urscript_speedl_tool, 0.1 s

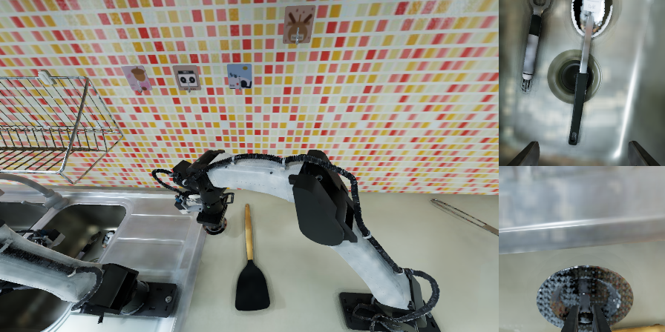R -122 505 285, -8 100 2, 16 0 99, 12. L -605 585 167, -4 95 32, 100 1 9, 71. Camera 565, -2 68 73, 100 3 0

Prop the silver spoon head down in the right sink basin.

speedl(in_tool([0.000, 0.000, 0.000, -0.03, -0.01, -0.03]), a=5) # right
rq_move(255) # right
speedl(in_tool([-0.083, -0.040, 0.098, -0.04, -0.10, 0.18]), a=5) # left
rq_move(62) # left
